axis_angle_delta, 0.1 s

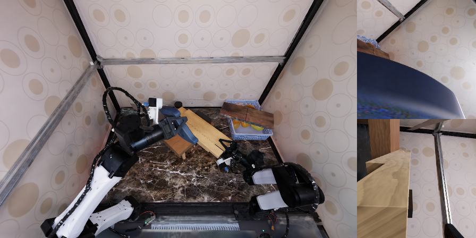R 301 -156 177, 65 76 6, -9 0 100, 59. L 217 61 483, 52 -86 -1, -52 -33 79, 28. Camera -121 74 891, 65 0 -76, -1 -100 -1

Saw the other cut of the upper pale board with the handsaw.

right position: -0.1 0.1 -2.0; rotation: 0.01 1.00 0.08 6.0; gripper: 6.0
left rotation: -0.53 -0.85 0.00 0.2; gripper: 0.0
